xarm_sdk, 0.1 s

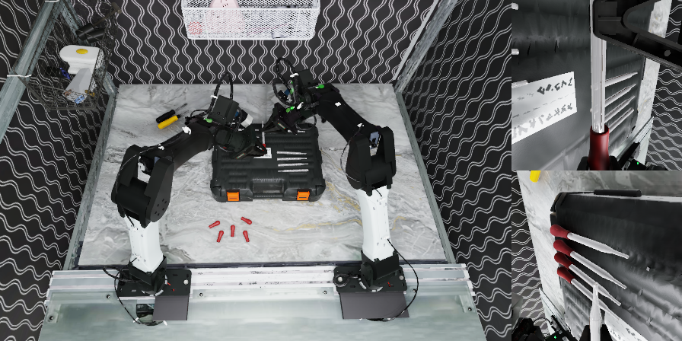R 446 -17 131, -2 76 -65, -1 -65 -76, 5. L 366 -2 133, 7 -76 -65, 2 -65 76, 10. Camera -148 40 944, 48 -2 -88, -2 -100 2
right.set_servo_cartesian([446.3, -16.9, 130.6, -130.5, 1.2, 0.3])
right.set_gripper_position(47)
left.set_servo_cartesian([365.7, -2.3, 132.9, 130.4, -2.0, 3.9])
left.set_gripper_position(95)

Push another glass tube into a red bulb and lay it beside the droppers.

right.set_servo_cartesian([445.4, -16.4, 130.7, -130.5, 1.5, 0.2])
right.set_gripper_position(0)
left.set_servo_cartesian([368.4, -1.9, 132.3, 130.5, -2.2, 4.0])
left.set_gripper_position(0)
